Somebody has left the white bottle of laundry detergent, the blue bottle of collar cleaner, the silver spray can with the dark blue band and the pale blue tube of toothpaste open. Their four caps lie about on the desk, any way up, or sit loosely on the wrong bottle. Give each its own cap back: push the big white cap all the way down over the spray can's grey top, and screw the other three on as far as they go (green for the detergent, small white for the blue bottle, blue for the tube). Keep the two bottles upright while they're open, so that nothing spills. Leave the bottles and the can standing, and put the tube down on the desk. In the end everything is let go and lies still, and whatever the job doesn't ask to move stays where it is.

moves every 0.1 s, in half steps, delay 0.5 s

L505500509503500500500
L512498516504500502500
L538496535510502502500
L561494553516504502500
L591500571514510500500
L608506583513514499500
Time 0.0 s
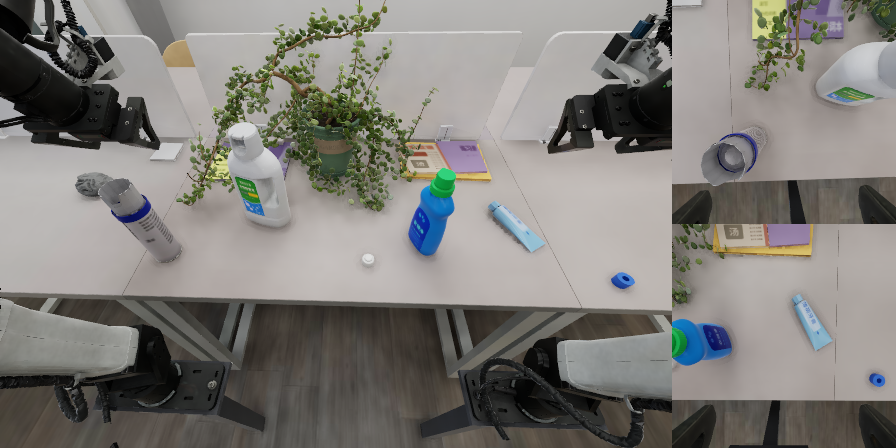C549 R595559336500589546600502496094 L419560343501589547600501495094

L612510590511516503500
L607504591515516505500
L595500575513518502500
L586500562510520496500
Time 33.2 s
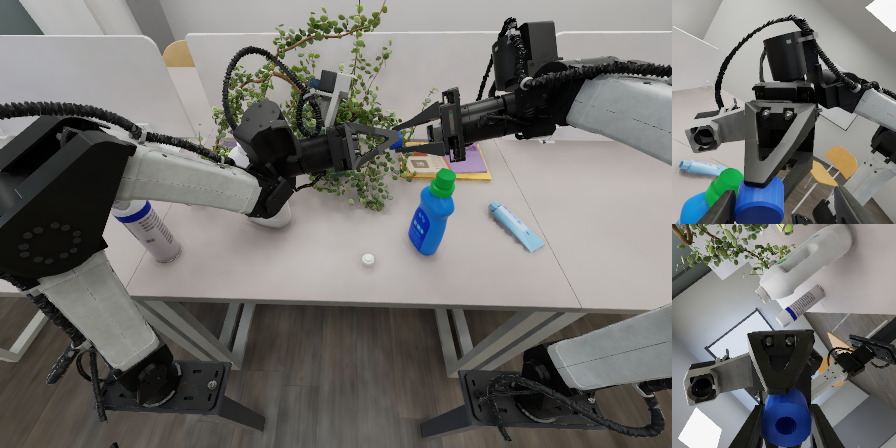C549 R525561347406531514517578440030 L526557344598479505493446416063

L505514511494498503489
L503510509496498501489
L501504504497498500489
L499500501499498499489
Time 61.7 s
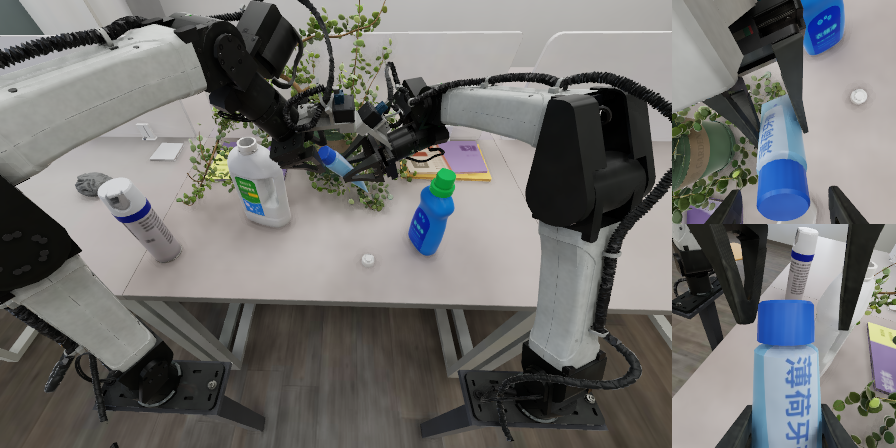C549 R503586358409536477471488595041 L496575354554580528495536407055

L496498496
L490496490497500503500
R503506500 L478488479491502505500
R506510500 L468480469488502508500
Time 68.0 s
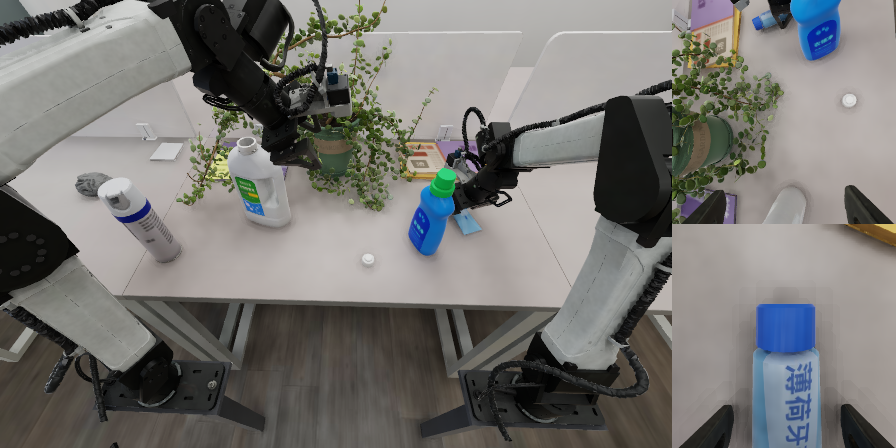C549 R580632374487594533595502531070 L497569352554580526502530405076

R505442473492498500500 L573484514494476481500
R505446485497498500500 L570488508495476480500
R506444497506498500500 L573490505494474479500
R508436509514500500500 L589494501492472480500
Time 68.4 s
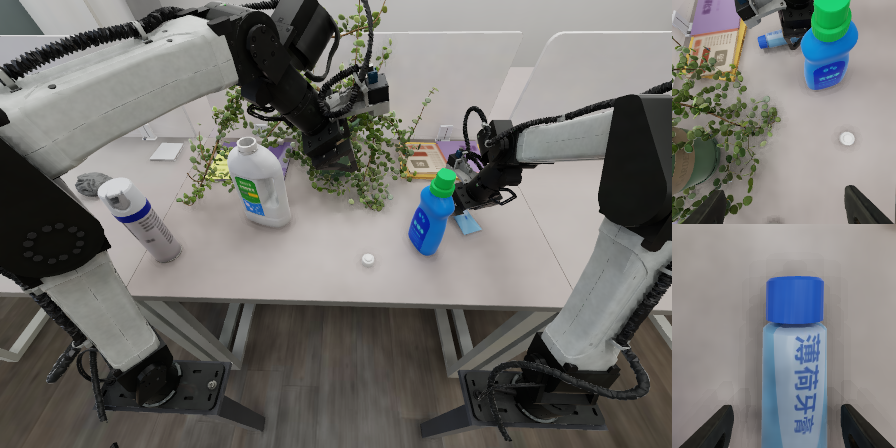C549 R579629371487595528595504531070 L511572354557578527514523404076

R508436512516500499500 L578496501494478481500
R507448510511498500500 L575494504496476481500
R504464507508498500500 L568488505498474480500
R504472507 L568486505499474482500
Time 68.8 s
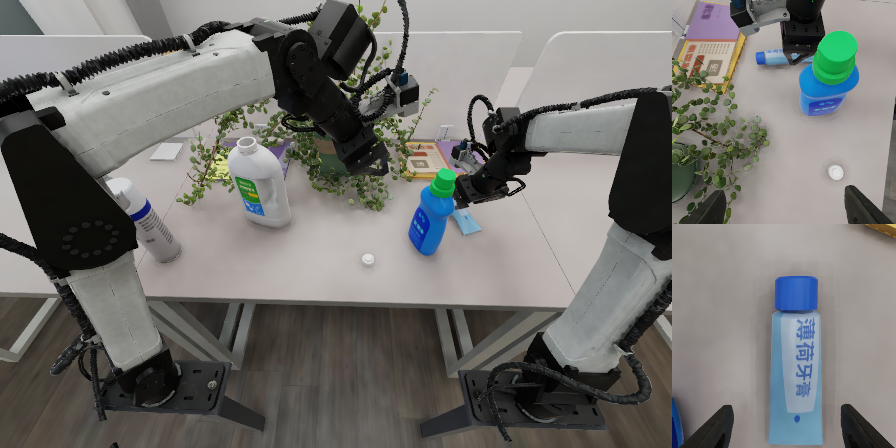C549 R579623369487596526595505530070 L523574353558576528525516404076

R503472506 L559484505501480483500
R503472506 L548484502500488486500
R503472506 L535484503500494489500
R503474506 L533484500500498492500
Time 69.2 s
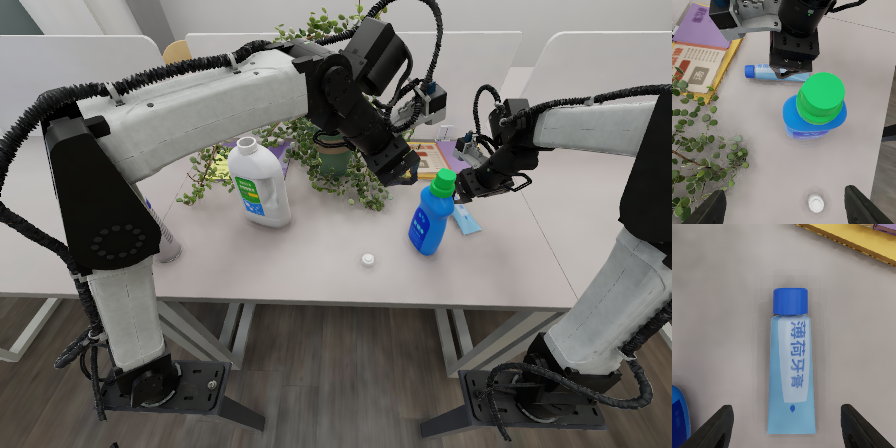C549 R580618370487594531595503530070 L534578350560575528533509406076

R501478504 L531486495500500492500
R499490499 L529490492499502493500
R499500493 L526492490499502493500
R499506493 L527492491499504493500
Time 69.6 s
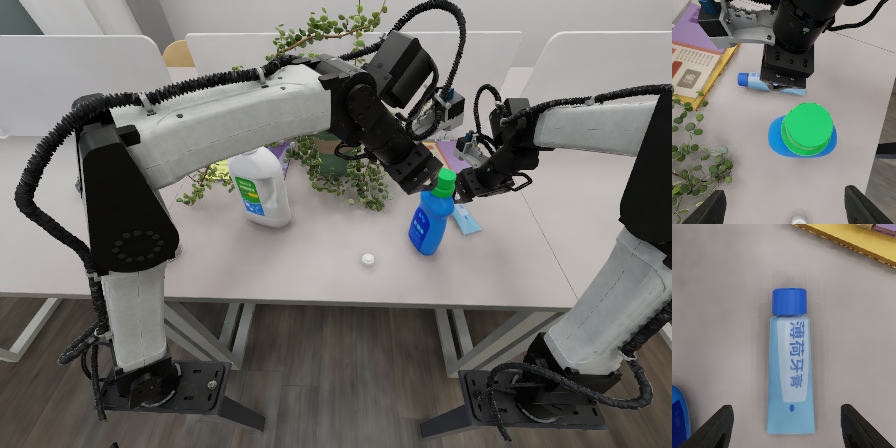C549 R580617370487594531595503530070 L541580348560574530539505408076

R500504494 L527490488499504493500
R500504497 L527488488499504493500
L523486492497504491500
L519484494497502491500
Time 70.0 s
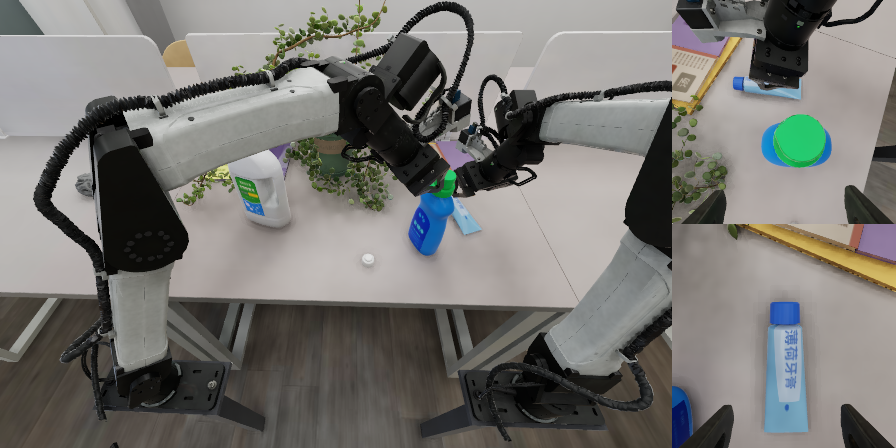C549 R581614372487593535595502531070 L544580348561574529538504408076

L516484496499502493500
L516484496499502493500
L516484496499502493500
L511488495499502493500
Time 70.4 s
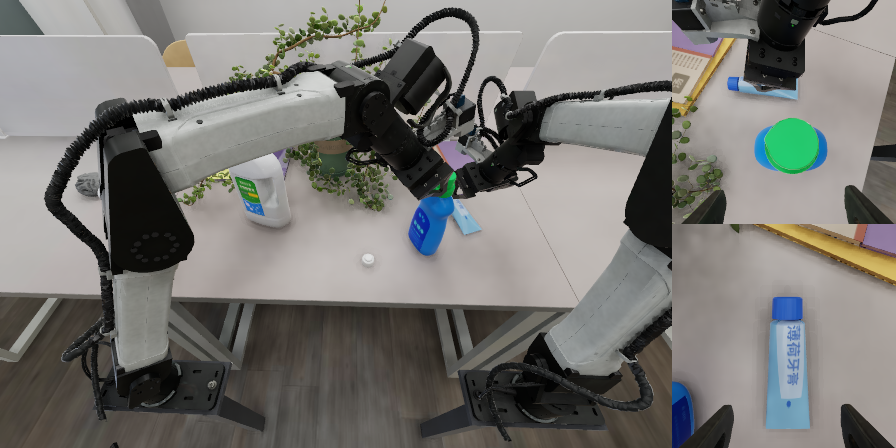C549 R580614371487593533595502531070 L546582347561574528537504407076

L509494495
L506496497
L506496500
hold
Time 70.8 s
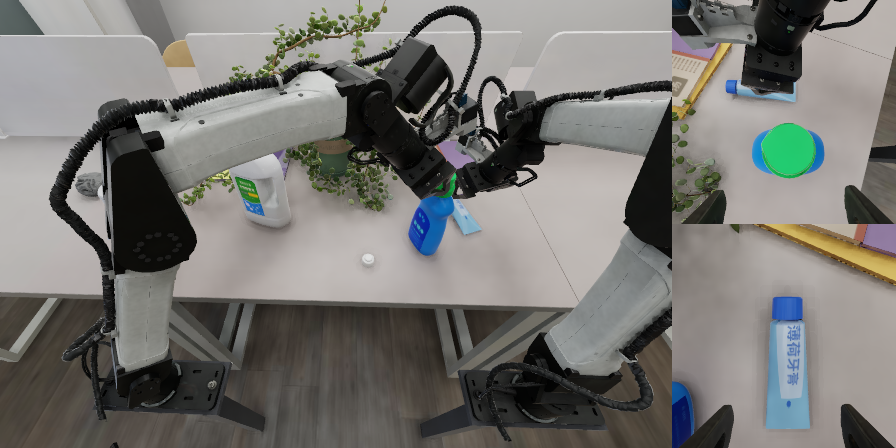C549 R580614371487593533595502531070 L547581347562573527537503407076

hold
hold
hold
hold
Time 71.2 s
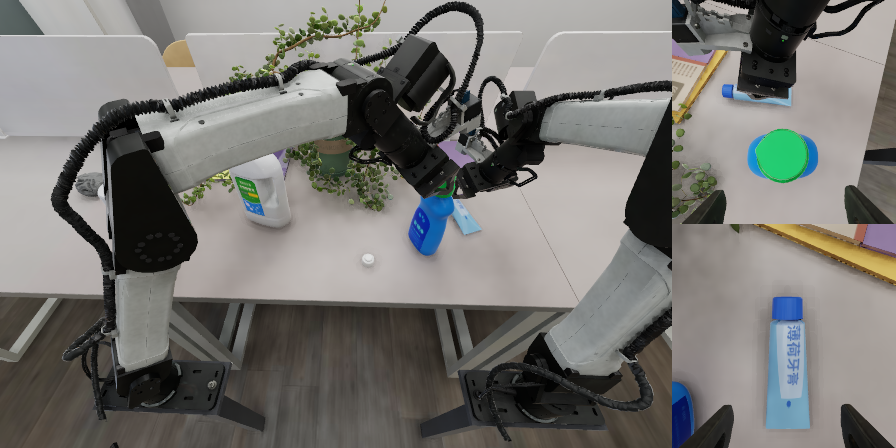C549 R580614371487593533595502531070 L548580346564572526536502407076

L503508503
L507512504
L521524511501498499500
L528532515
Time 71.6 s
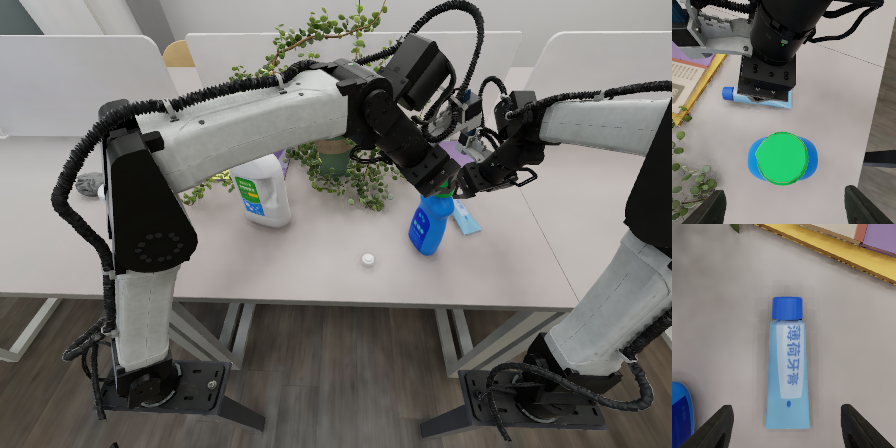C549 R580614371487593533595502531070 L548579346565572526536502407076

L525530512
L522522515501498499500
L519508515504498496500
L521502516506498495500
L517500515504498496500
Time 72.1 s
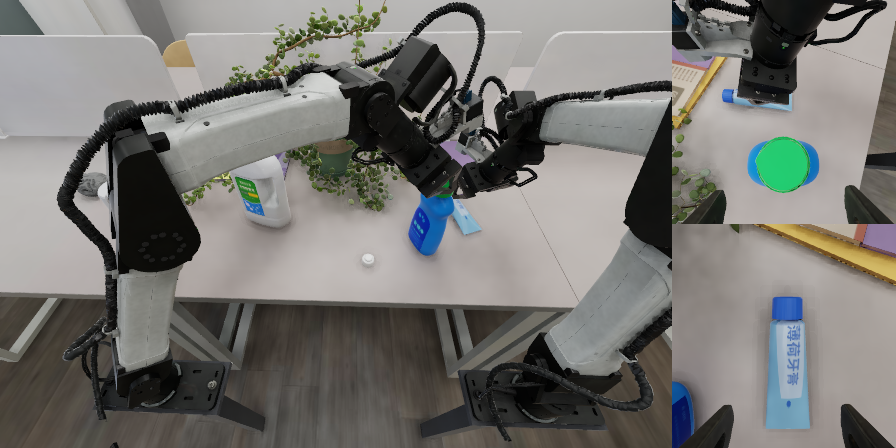C549 R580614371487593533595502531070 L550581347565571526536502407076

L511504512
L507508507501498501500
L504510507
L503516506498498504500
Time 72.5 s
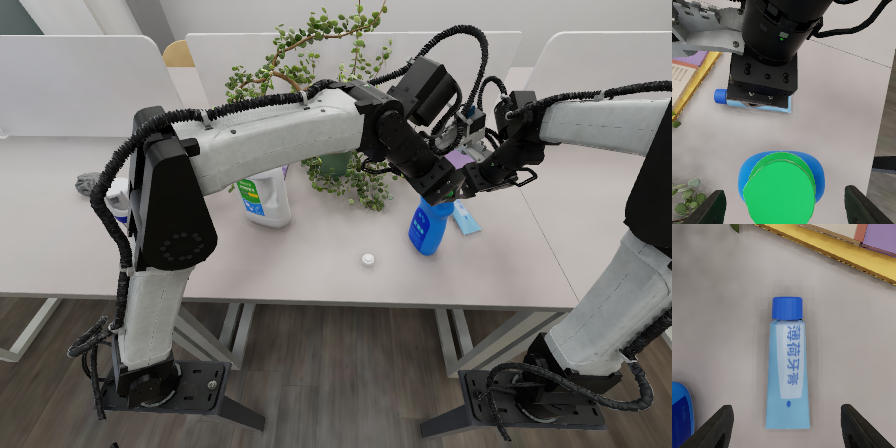C549 R580614371487593533595502531070 L553586348565572526536501407076

L503514506
L501508504
hold
hold
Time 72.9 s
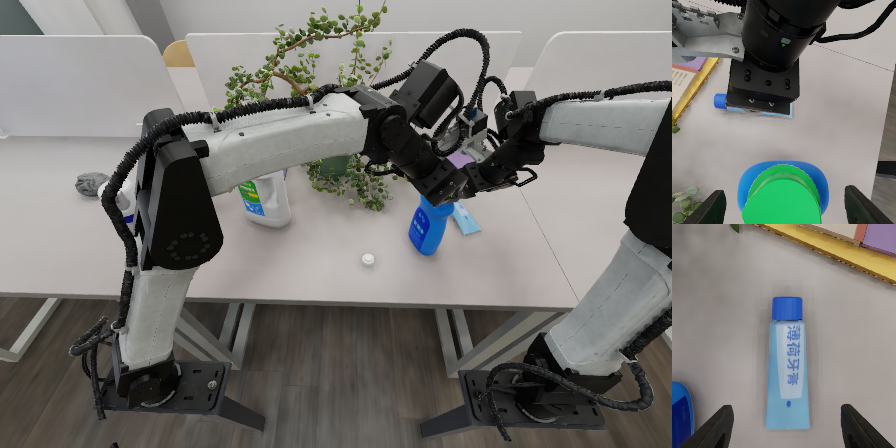C549 R580614371487593533595502531070 L555587349566571526536501407076

hold
hold
hold
L497502503
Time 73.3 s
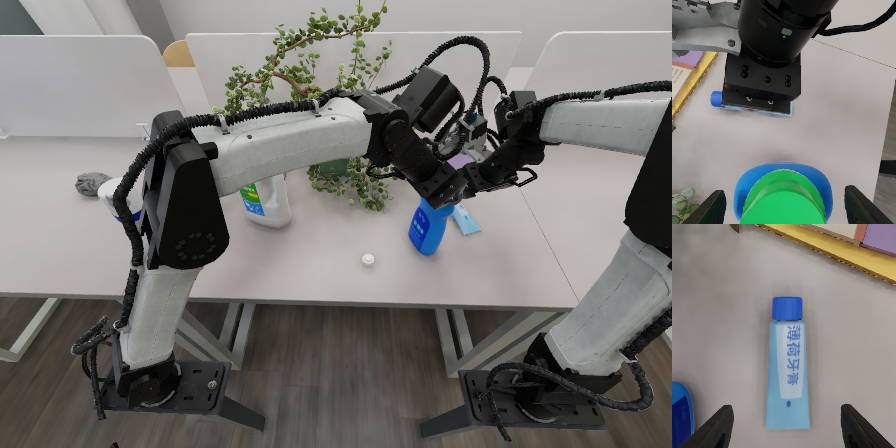C549 R580614371487593533595502531070 L555590349565572526536501407076

L496506501
L496508501
L494508500
L494506500
L494506500
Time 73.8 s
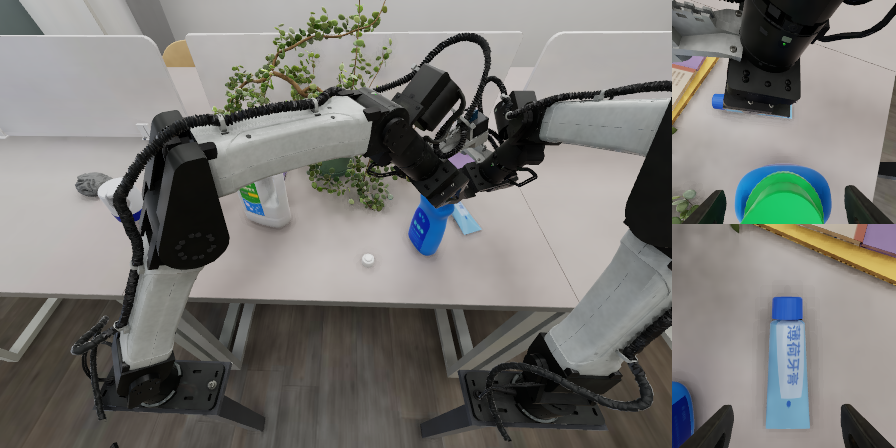C549 R580614371487593533595502531070 L556588349565571526536501407076

L496504498
hold
hold
hold
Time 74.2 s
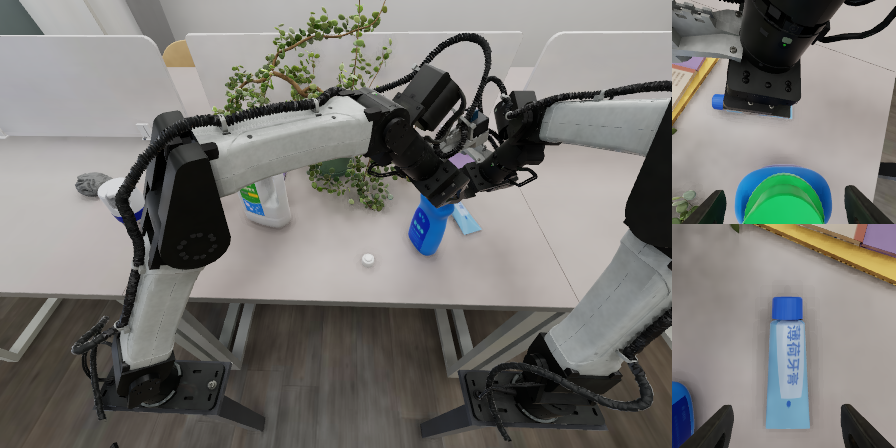C549 R580614371487593533595502531070 L556589349565571526536501407076

L500500500500500500494
L500500500500500500494
L500500500500500500489
L500500500500500500489
L500500500500500500489
L500500500500500500489
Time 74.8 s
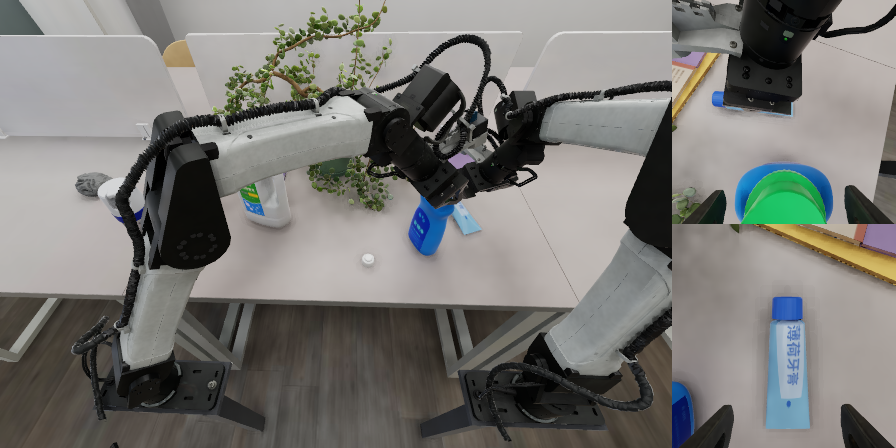C549 R580614371487593533595502531070 L555589349564572526536501407075

L500500500500500500489
L500500500500500500489
L500500500500500500489
L500500500500500500489
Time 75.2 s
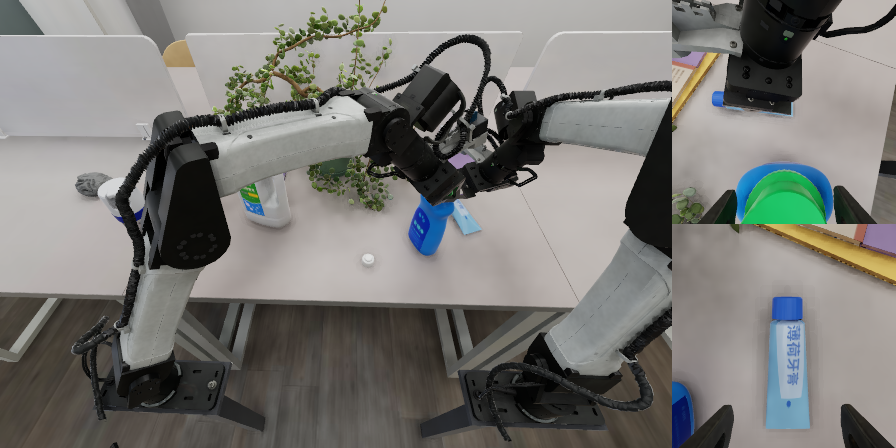C549 R580614371487593533595502531070 L555589349564572526536501407060

L500500500500500500489
L500500500500500500494
L500500500500500500494
R497492497499500501524 L499498499500500503494
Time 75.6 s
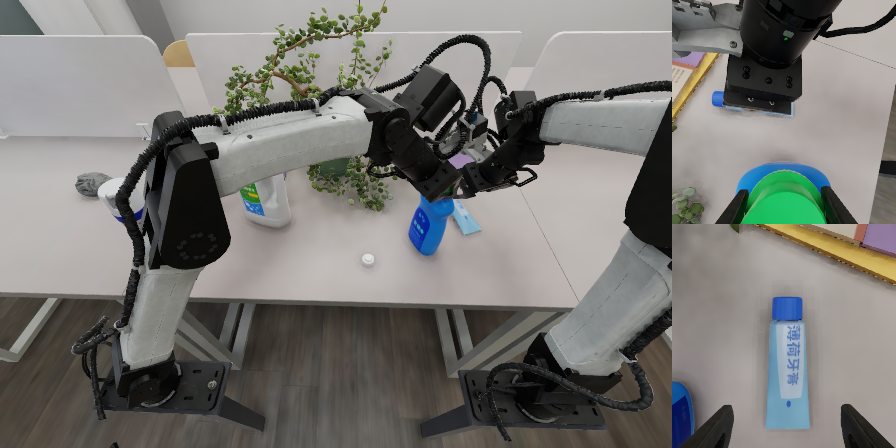C549 R580614371487593533595502531070 L555589349564572526536501407045

R497484494499498501524 L497498497500500503504
R493456487497496500512 L494492497498500504500
R488430478497494500500 L494488497498502504500
R483390470500492500500 L492476500497498503500
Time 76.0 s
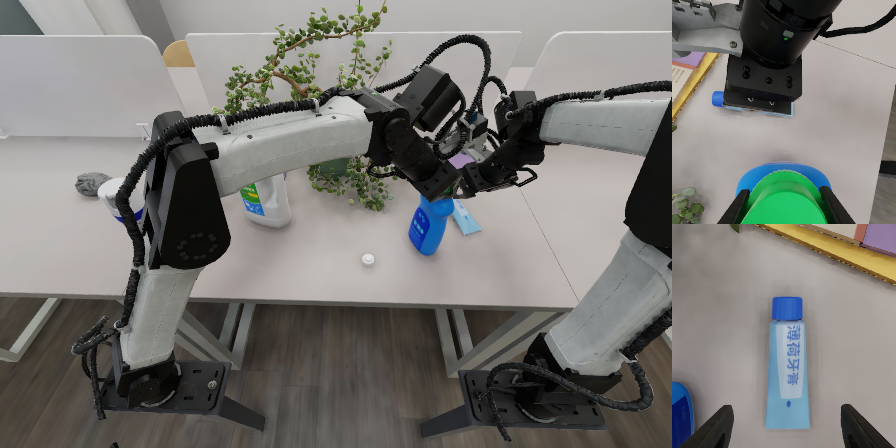C549 R580614371487593533595502531070 L555589349564572526536501407044

R477362458503488500500 L490472501497496503500
R472338444507486502500 L478468512494484503500
R470328435510484502500 L464468523491470503500
R461340438513484502500 L437472538486450502500
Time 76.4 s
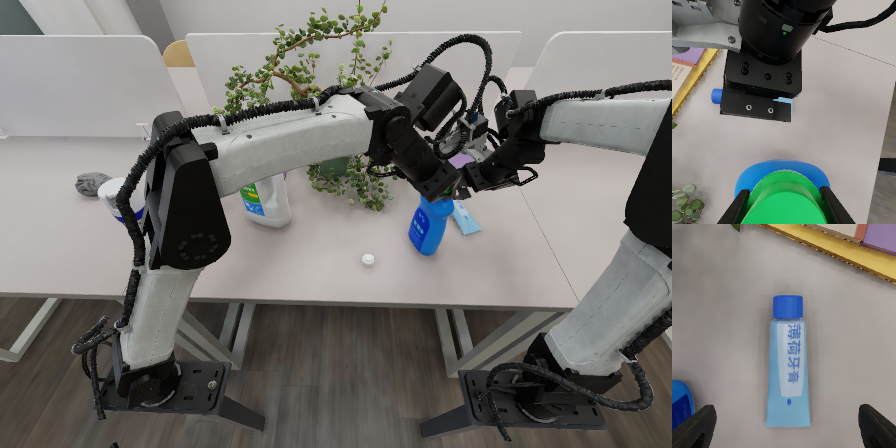C549 R580613370487594532595503531093 L555589348563573525536501407044

R455356443517484503500 L414476545483434502500
R437384480530484505500 L388466550482422501500
R425402513542484510500 L367448557484412498500
R398426552553482516500 L351432552490408495500
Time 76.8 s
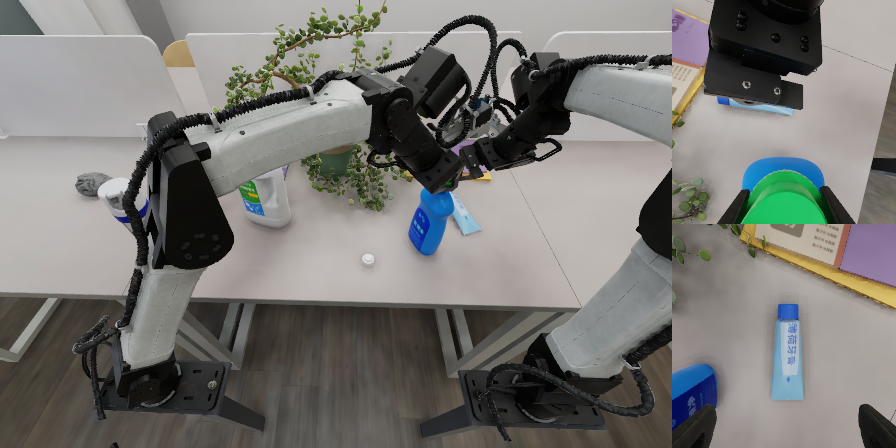C549 R580595369486592536594501533093 L554583349562574527539500408044

R381438581566482523500 L347424545493408493500
R363462579564480530500 L343428535496408493500
R349466573563478535500 L342436530497408491500
R341460553565478540500 L336442524500408492500
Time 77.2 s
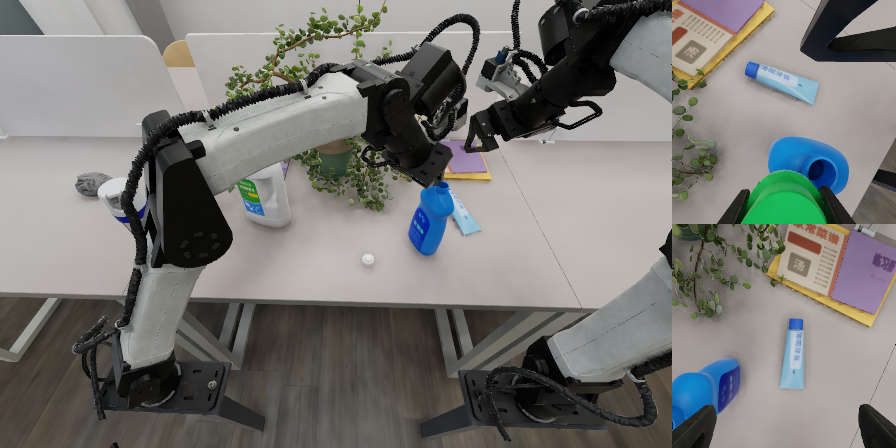C549 R574575366483587546592497539093 L545585353550579536564494423044

R336454536565476543500 L334444519503408492500
R338452506562474549500 L330446511507408493500
R341440485561472553500 L327448506507410496500
R349432458559470557500 L319464503508412506500
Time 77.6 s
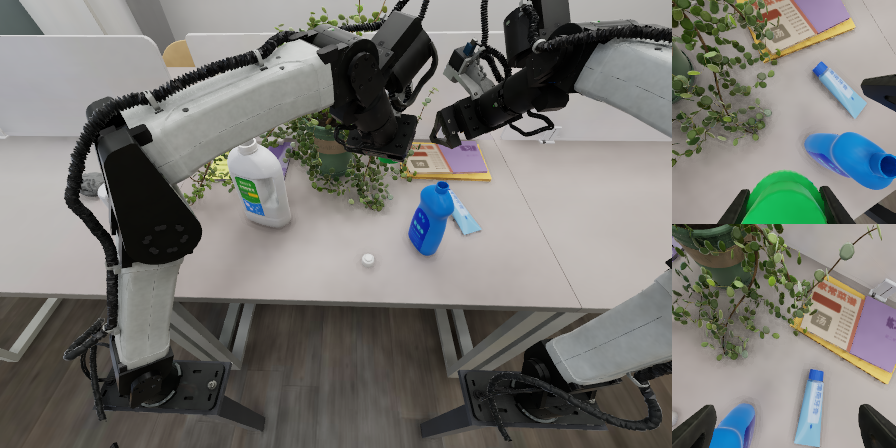C549 R557575375471574561588495548093 L526577361533580550590490457044

R353424437559468560500 L312478501507414516500
R370420411556466563500 L312494498505420526500
R382414394553466565500 L319500494502428531500
R396416398549466561500 L345500495502444528500
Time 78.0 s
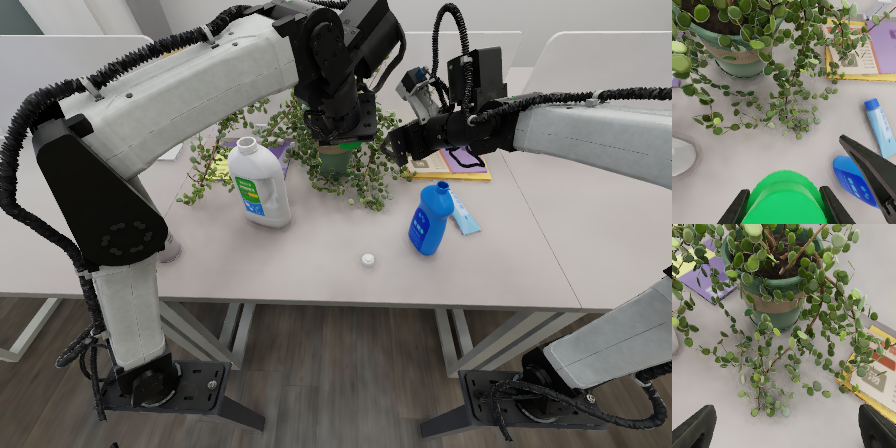C549 R532582377452556568581498559093 L506571364511580559599487498044

R403418405548466560500 L370500499501456524500
R403444446544472552500 L410496494501472518500
R402482477538476544500 L438490489502482514500
R408508507534484536500 L458490487501490513500
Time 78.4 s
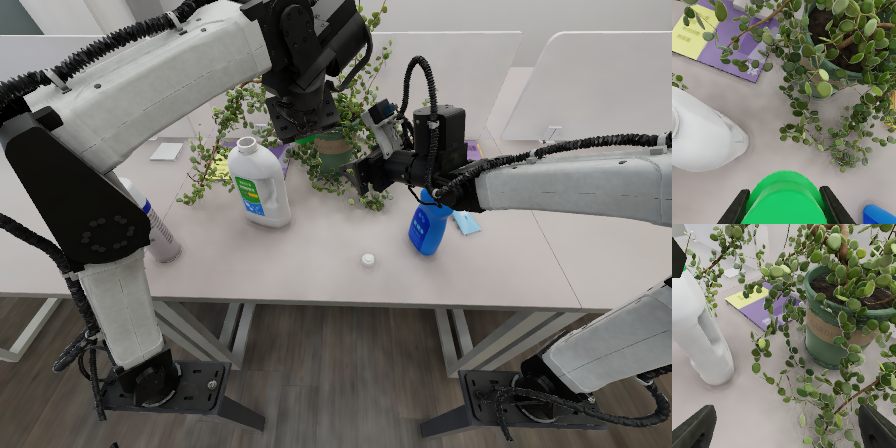C549 R510586366432532565570503572093 L483570367483579559593492537044

R410498524537490537500 L464492487500494511500
R414504528525490523500 L465492486500494511500
R421528524508490506500 L466492488498496510500
R449514510504492502500 L471488489501496507500
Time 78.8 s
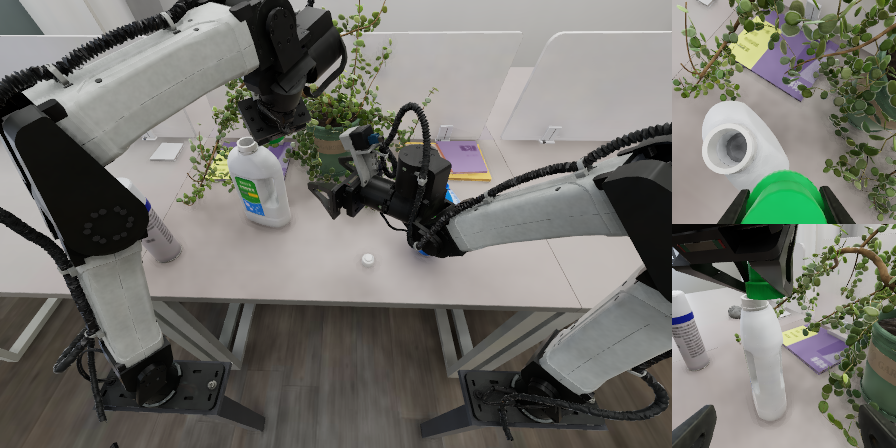C549 R494585355417507556556504583093 L469571368466577555584498554044

R469498499504494502500 L478484491
R480492491 L483484494
R483490491 L492490497
R483490491
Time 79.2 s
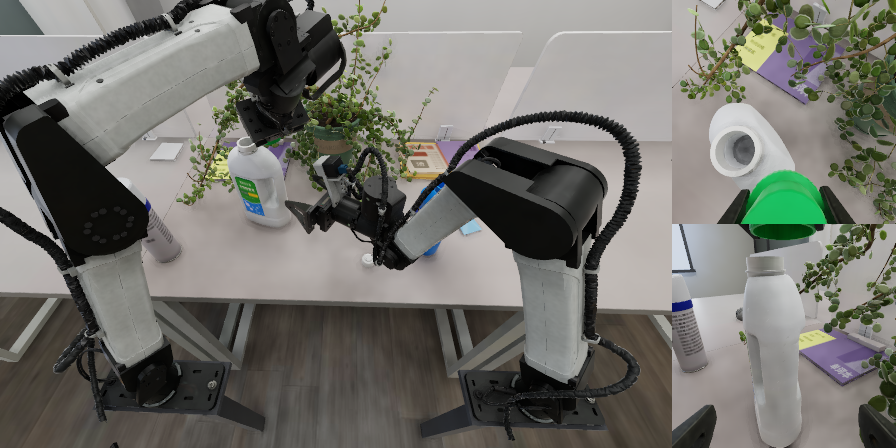C549 R480599360414498551551503586093 L467572368463576554583501556044

R483490491 L501504501
R486492491 L504504502
R490496495 L504504502
R496500498 L504504502
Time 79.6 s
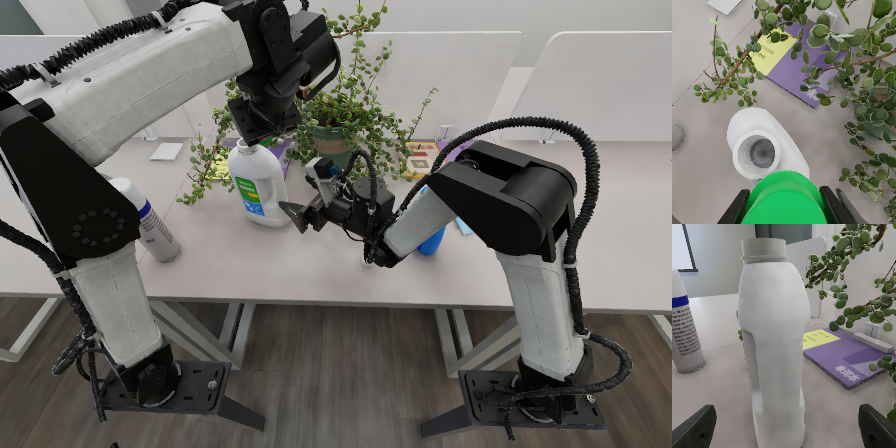C549 R477601362414498550550502586093 L464570367461574554582502557044

L504504502
L504504502
L504504502
L504504502
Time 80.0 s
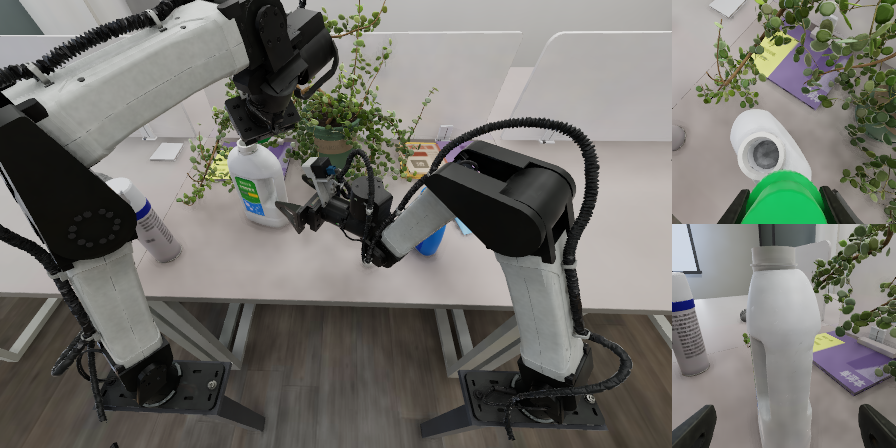C549 R475600361413497549549502587093 L464570367460574554582502557044

L504504502
R497502503 L501502504500502500490
R491504505499502499500 L500502508
R473510515 L490500515
R458514523497500497500 L481500521504502499490
R444522534496500496500 L470502523
R441528536492502494500 L468498522506502497490
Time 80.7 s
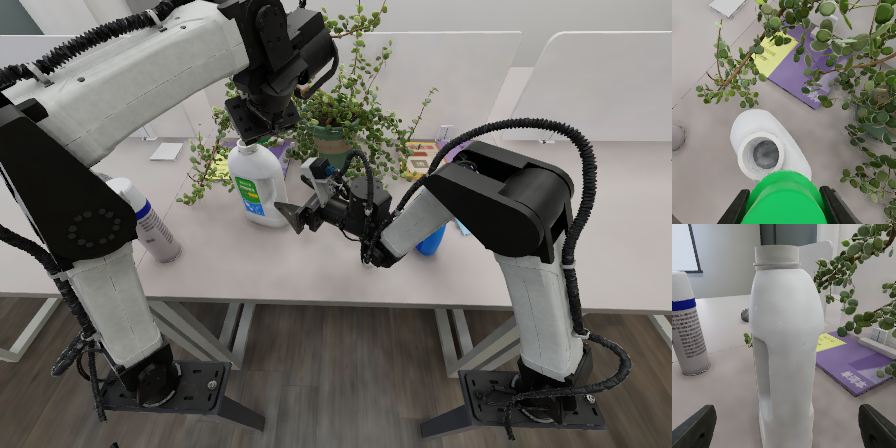C549 R475600361413497549548501587093 L464570367460574554582502557044

R458526528492504494500 L482484519509504495490
R467524523493506496500 L488484514509504495490
R471520525493506496500 L491490511507502493490
R479514525494506497500 L494492508506502495490
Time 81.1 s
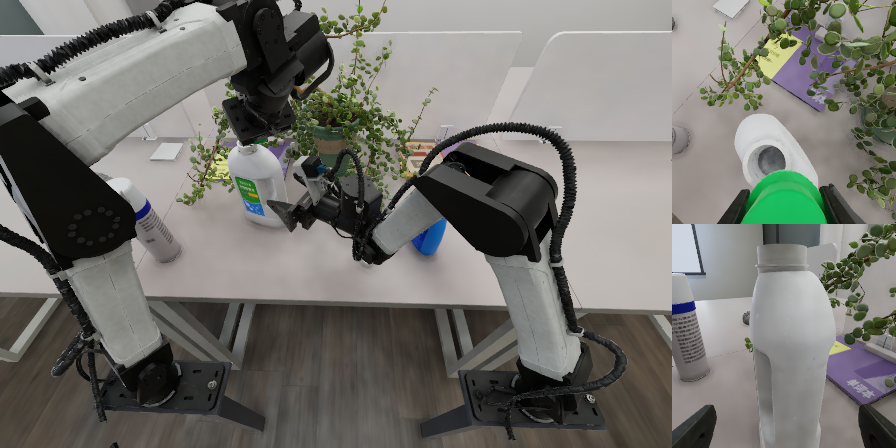C549 R469600363412496547547501588093 L461572368458574552581505558044

R485510519497506497500 L497492508507502493490
R488506514500504500500 L501492507507502493490
R493506510 L504494507507502493490
R497508508 L504496507507502493490
